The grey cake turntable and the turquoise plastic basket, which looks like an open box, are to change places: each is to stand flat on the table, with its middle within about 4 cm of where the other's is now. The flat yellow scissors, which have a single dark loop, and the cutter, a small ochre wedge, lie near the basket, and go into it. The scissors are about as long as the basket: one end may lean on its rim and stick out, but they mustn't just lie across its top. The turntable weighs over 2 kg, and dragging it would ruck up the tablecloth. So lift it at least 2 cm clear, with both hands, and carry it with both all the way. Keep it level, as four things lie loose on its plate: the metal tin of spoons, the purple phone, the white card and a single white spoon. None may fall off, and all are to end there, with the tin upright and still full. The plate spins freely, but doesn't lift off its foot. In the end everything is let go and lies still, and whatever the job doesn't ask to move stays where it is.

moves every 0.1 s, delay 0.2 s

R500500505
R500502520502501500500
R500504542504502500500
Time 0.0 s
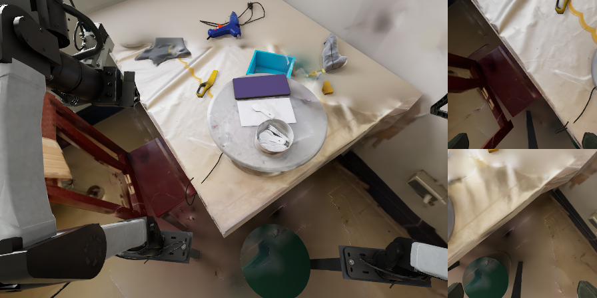C562 R610595321501588547600504492092 L433593336501588548600502495092

R495507565507503501500
R488511582508505502500
R479516593509506503500
R467522599510508505500
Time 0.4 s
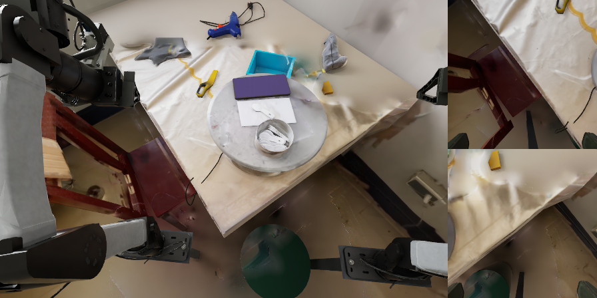C562 R609598337500586552600505492092 L433593336501588548600502495092

R455529600512509507500
R444535596512509509500
R436539587511510510500
R433540576510509511500
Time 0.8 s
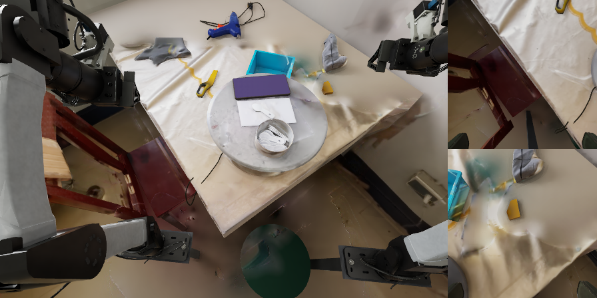C562 R596608372497578562599511491092 L433593336501588548600502495092

R433538562510509511500
R440533548509508511500
R452524534508508510500
R470513522506507507500
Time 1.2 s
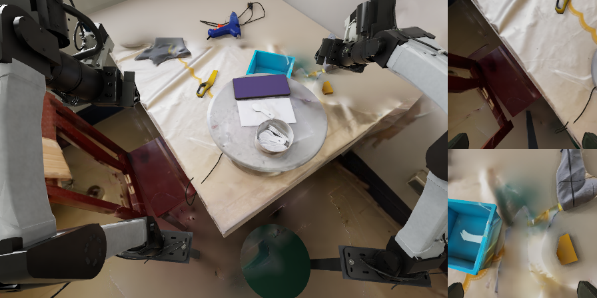C562 R574623396492571570597521489092 L433593336501588548600502495092

R487501513504506504500
R497493509503505502500
R500489507504503501500
R499492506503502500500
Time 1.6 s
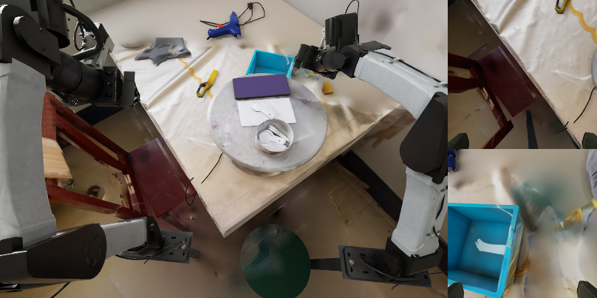C562 R561632403490567573595529486092 L433593336501588548600502495092

R499495504
R499495504
R498496504
R498498503
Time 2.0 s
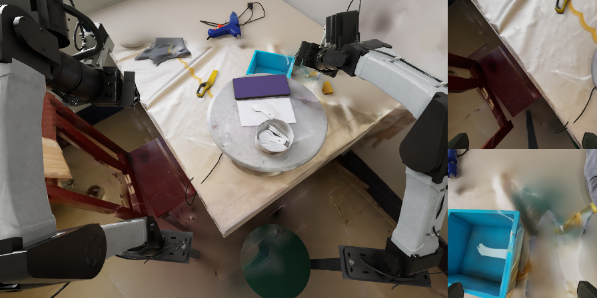C562 R561631404491566574594530485092 L433593336501588548600502495092

R497500502
R498501500
hold
hold
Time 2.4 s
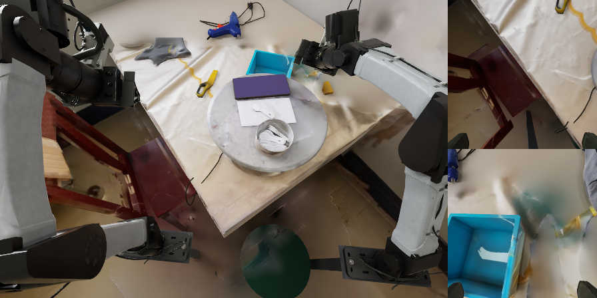C562 R561630405492565575594530484092 L433593336501588548600502495092

hold
R496510506498499500460
R493519513497498500460
R490530516495497500474
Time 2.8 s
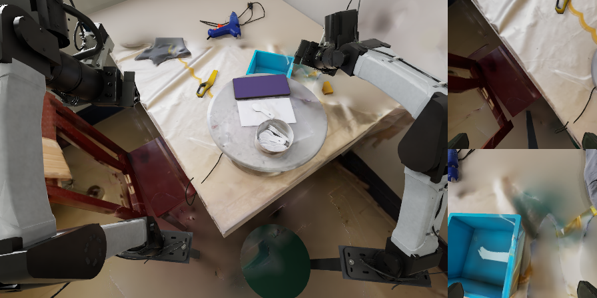C562 R561630405492565575594530484092 L433593336501588548600502495092

R488538516493496500493
R487537516494495501500
R487533516496495501500
R487531515497495501500
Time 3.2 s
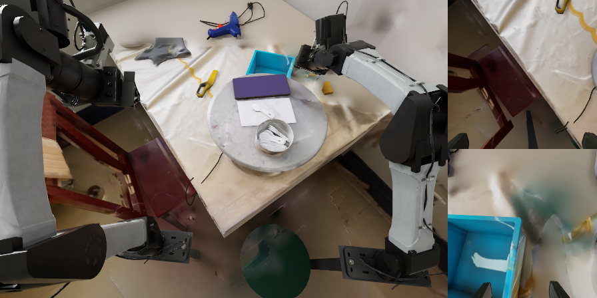C562 R559639411492568573595528484047 L433593336501588548600502495092

R488530515498496501500
R489528512498496501500
R490526510497496501500
R493516505498497501500
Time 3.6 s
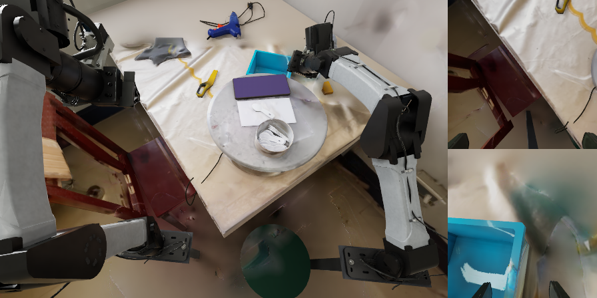C562 R556649418491569572595529484047 L433593336501588548600502495092

R494507501499497501500
R495501498499497501500
R495499498499497501500
R496499499499497501500
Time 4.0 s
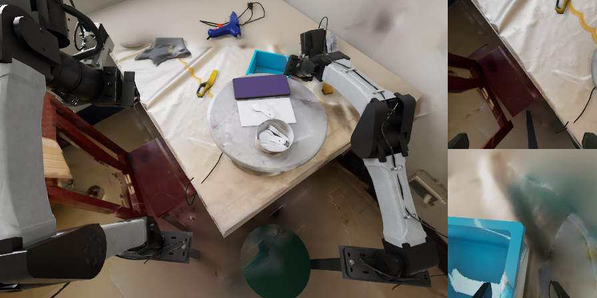C562 R555655420491570571595528484047 L433593336501588548600502495092

R496499499499497501500
R496502498499497501460
R498506497499498500460
R499506498499498499475
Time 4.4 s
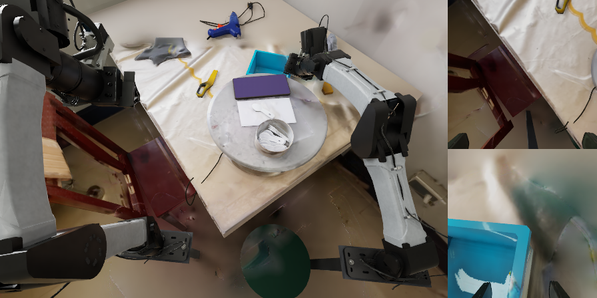C562 R555653420489569571594529486036 L433593336501588548600502495092

R501506497498499499492
R502506497498500499492
R502505497498500499492
R505497494
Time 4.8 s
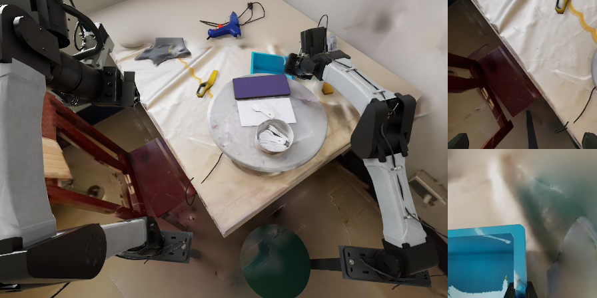C562 R554653420487569571595530488009 L433593336501588548600502495092

R507489490
R509481487
R511473486
R510474491
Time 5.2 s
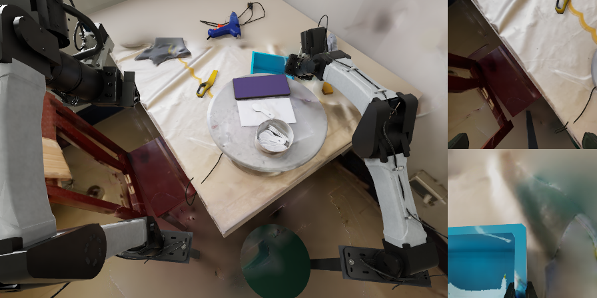C562 R554653419488570570595529488009 L433593336501588548600502495092

R507475496
R505475500504501501493
R504475501504501501493
R505475501504501501493
